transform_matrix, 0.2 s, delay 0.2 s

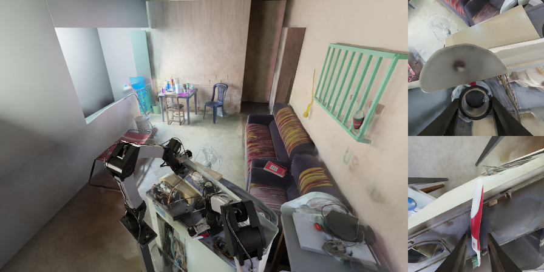R 210 23 19, 4 14 -99, 38 91 14, 33. L 361 379 103, 52 5 -85, -22 -95 -20, 53. Camera -233 -323 855, 66 57 -49, 66 -75 0
right matrix: -0.924 0.381 0.036 0.210 0.383 0.913 0.141 0.023 0.020 0.144 -0.989 0.019; gripper: 0.033
left matrix: 0.821 -0.223 0.525 0.361 -0.294 -0.954 0.054 0.379 0.489 -0.199 -0.850 0.103; gripper: 0.053

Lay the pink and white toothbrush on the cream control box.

right matrix: -0.924 0.382 0.036 0.209 0.383 0.913 0.141 0.023 0.020 0.144 -0.989 0.019; gripper: 0.000
left matrix: 0.821 -0.222 0.526 0.360 -0.293 -0.955 0.054 0.378 0.490 -0.198 -0.849 0.104; gripper: 0.068
